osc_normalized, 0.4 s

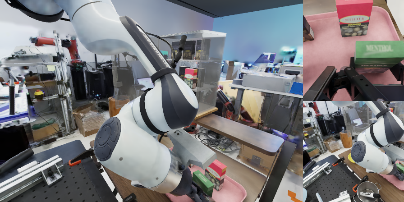R 529 -205 50, 68 -14 -72, -20 -98 1, 58. Camera 230 -364 427, 58 75 -32, 79 -61 0

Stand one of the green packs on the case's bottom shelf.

[-0.053, 0.009, 0.241, -0.004, 0.002, 0.001, -0.33]
